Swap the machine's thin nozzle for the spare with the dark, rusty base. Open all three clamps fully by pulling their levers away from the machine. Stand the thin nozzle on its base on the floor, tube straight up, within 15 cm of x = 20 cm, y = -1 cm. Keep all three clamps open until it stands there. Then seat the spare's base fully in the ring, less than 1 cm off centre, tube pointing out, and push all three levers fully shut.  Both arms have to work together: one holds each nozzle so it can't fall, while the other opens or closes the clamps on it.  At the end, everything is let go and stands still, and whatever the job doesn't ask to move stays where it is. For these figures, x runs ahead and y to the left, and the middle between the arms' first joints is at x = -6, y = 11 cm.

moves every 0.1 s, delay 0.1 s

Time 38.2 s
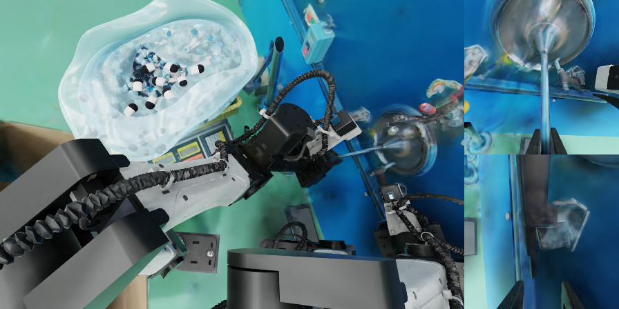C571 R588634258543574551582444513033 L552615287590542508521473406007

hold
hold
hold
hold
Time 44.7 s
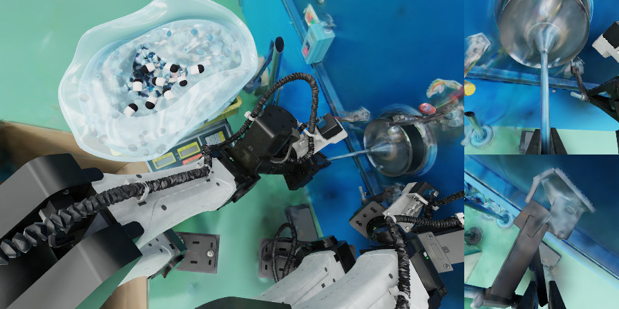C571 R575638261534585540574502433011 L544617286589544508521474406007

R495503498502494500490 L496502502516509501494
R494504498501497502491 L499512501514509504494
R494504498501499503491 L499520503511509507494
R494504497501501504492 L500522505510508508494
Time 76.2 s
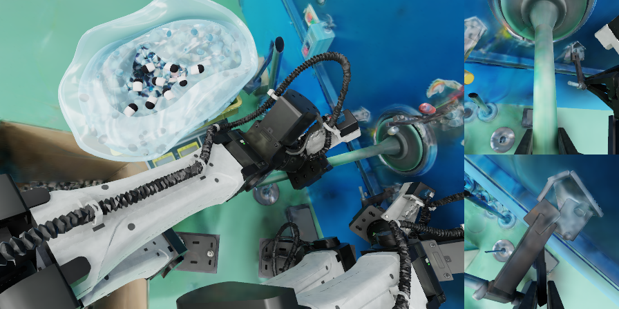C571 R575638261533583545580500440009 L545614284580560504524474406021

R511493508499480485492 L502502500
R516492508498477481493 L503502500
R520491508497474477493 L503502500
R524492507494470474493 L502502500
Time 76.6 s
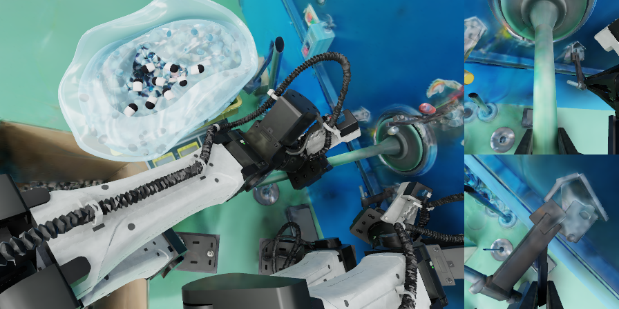C571 R575638261532582548585498447008 L545614284580560504524474406021

R527493506491467471493 L502502500
R529493505488466468493 L502502500
R531493505487465467493 L503502500
R532493505487465466493 L503502500
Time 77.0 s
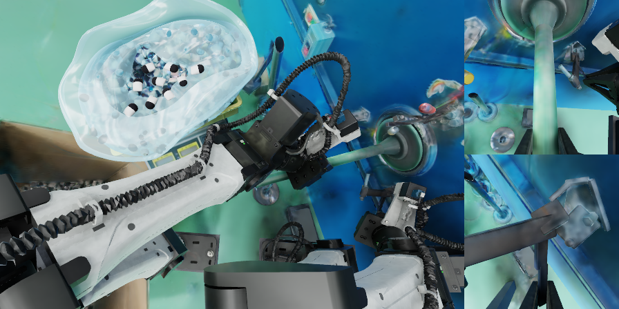C571 R578639260532581550591488461008 L545614284580560504524474406021

R532492506487465465493 L502502500
R532491507487466464493 L502502500
R532490508487467464493 L502502500
R531490509487468464493 L503502500
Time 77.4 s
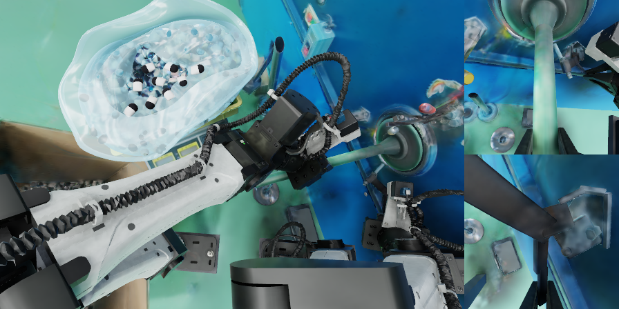C571 R582640260534579550594471483008 L545614284580560504524474406021

R529489510488469465493 L503502500
R527489511489471466493 L502502500
R524489511490473469493 L502502500
R521488512492473470493 L503502500
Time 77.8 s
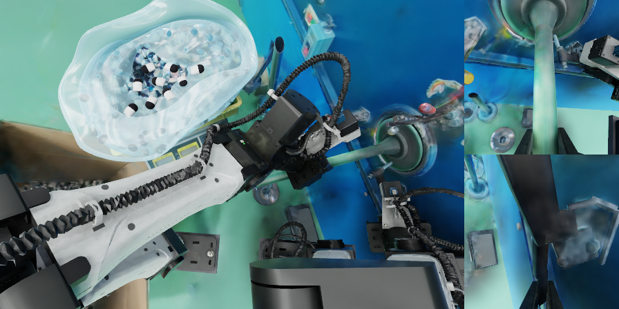C571 R586640260539577551589455501008 L545614284580560504524474406021

R519487513493474471493 L503502500
R517489511494476474493 L502502500
R514492510495478478493 L502502500
R511492509496481482493 L503502500
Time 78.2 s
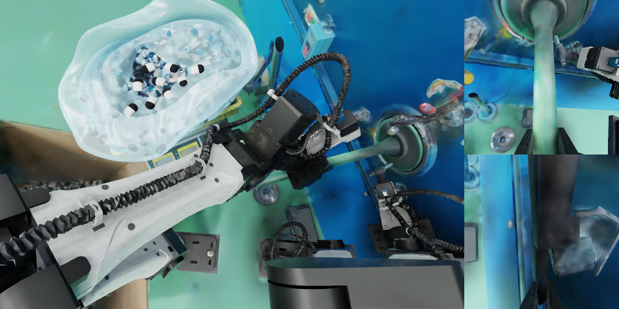C571 R589640261541573554582444513008 L545614284580560504524474406021

R510493508495484483493 L503502500
R511491508495484483493 L502502500
R511491508495484483493 L502502500
R511491508495484483493 L503502500
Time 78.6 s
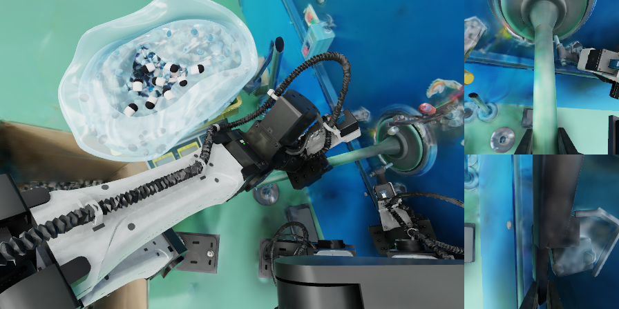C571 R589640261541573555581444514008 L545614284580560504524474406021

R511491508495484483493 L503502500
R511491508495484483493 L502502500
R511491508495485483493 L502502500
R509492507496491488493 L502502500
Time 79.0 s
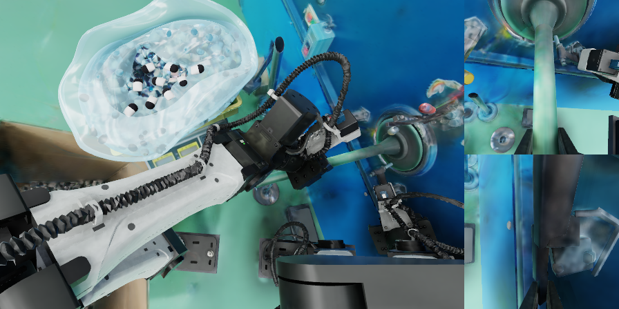C571 R589640261541572555581443514008 L545614284580560504524474406021

R508493505498497493493 L502502500
R504497503497501497515 L503502500
R500500500496505501515 L503502500
R486496496496503507513 L503502500
R476488492498500512500 L502502500
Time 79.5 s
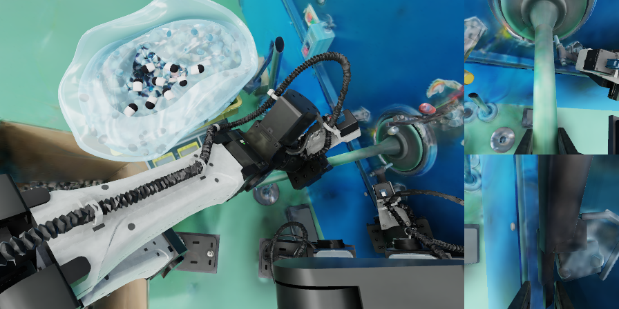C571 R588641261540574554584446511021 L545614284580560504524474406021

R474471498503498513512 L502502500
R472459506507497516511 L502502500
R481444520513495507506 L502502500
R491433528518495498500 L503502500
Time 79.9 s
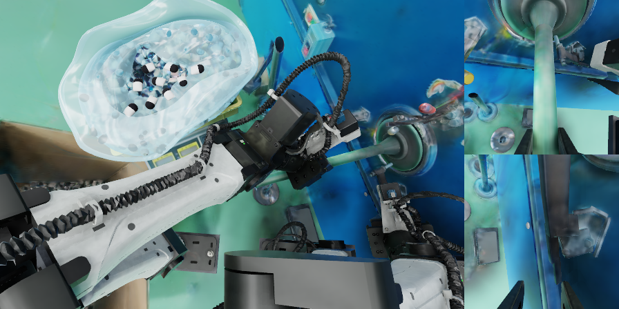C571 R582634260533577554590457506032 L545614284580560504524474406021

R495434533522495491500 L502502500
R496436535523494488500 L502502500
R495438536524492486500 L502502500
R496436536525492484500 L502502500
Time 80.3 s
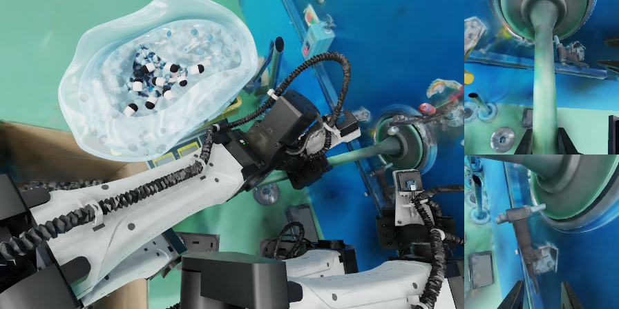C571 R580618267537565567588453497032 L545614284580560504524474406021

R495433535525490482500 L503502500
R494432534526489480500 L502502500
R490434531526488481500 L502502500
R486437529525486481500 L502502500
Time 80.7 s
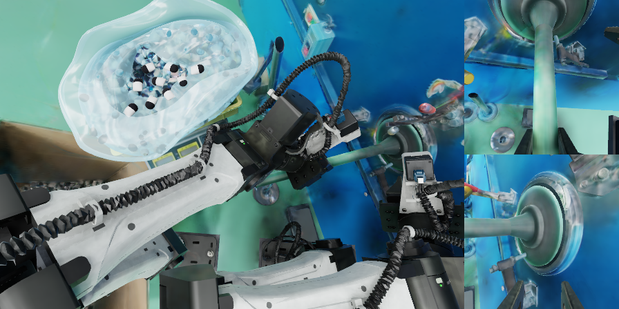C571 R578603275540543581582445488032 L545614284580560504524474406021

R480438525524484482500 L503502500
R476437522524482481500 L502502500
R471435518522481480500 L502502500
R467434516521479478500 L503502500
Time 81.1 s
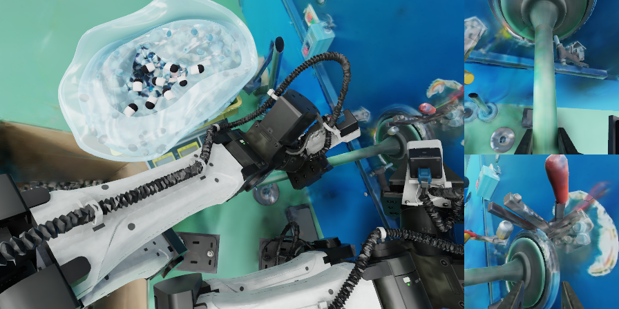C571 R573590281534519592579441483032 L545614284580560504524474406021

R467431514518480474500 L502502500
R469431512516481471500 L503502500
R475441514513483474500 L503502500
R480451517511484478500 L502502500
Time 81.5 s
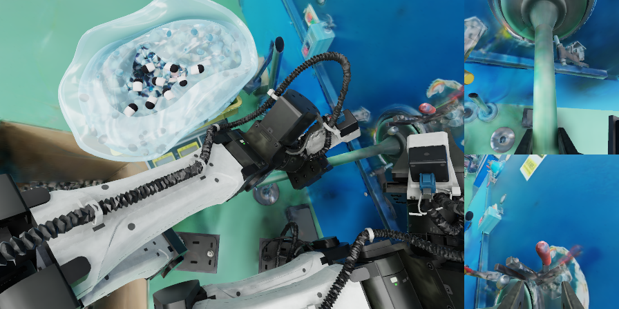C571 R566576285519500598573434486032 L545614284580560504524474406021

R487464514507488483500 L502502500
R491470508506494484500 L502502500
R493472502505498484500 L503502500
R492473500505499484500 L502502500
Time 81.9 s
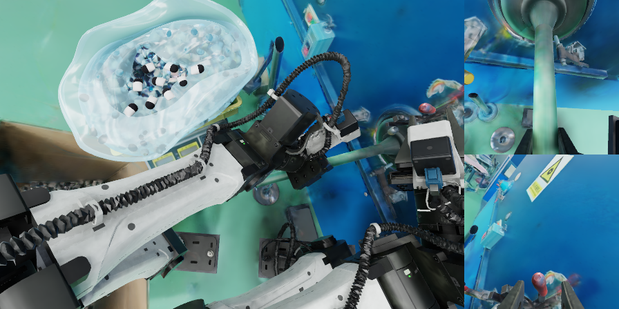C571 R564572289508495600572431491032 L545614284580560504524474406021

R492475500504498486500 L502502500
R492476501504499486500 L502502500
R493478501504499487500 L502502500
R495485500503499490500 L503502500
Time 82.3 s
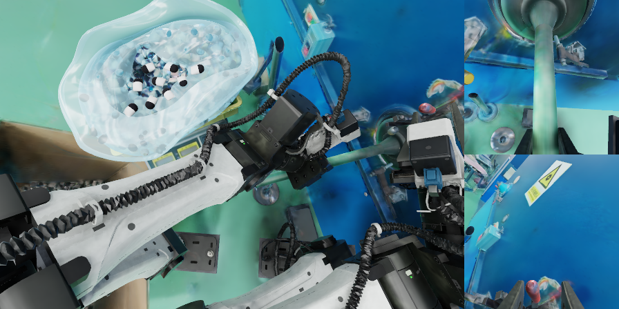C571 R563568289507493600568427490032 L545614284580560504524474406021

R498492499502500493500 L503502500
R500496499501501496500 L502502500
L502502500
L502502500
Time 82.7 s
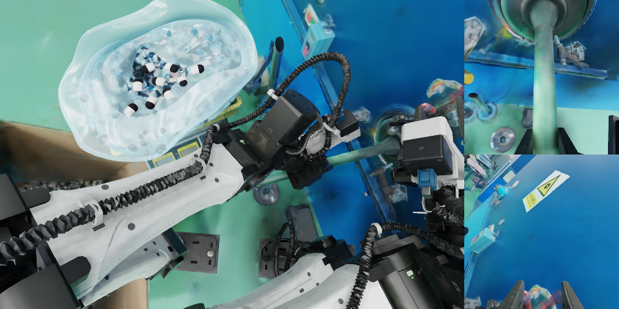C571 R561565289505490599563423489032 L545614284580560504524474406021

L503502500
L503502500
L502502500
R504505503501501499500 L502502500
R507509506502502496500 L503502500
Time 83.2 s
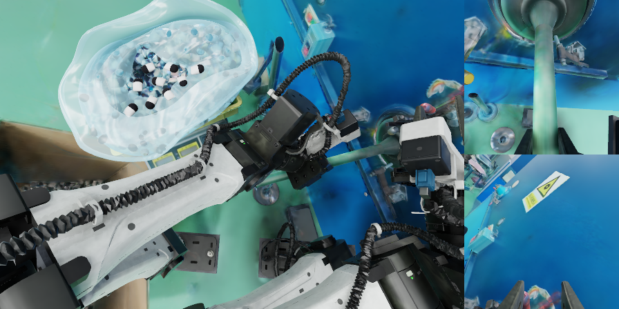C571 R561565289505490599562422489032 L545614284580560504524474406021

R509516509502502497500 L503502500
R512526511 L502502500
R515528512500503503500 L502502500
R516524511500503502500 L502502500
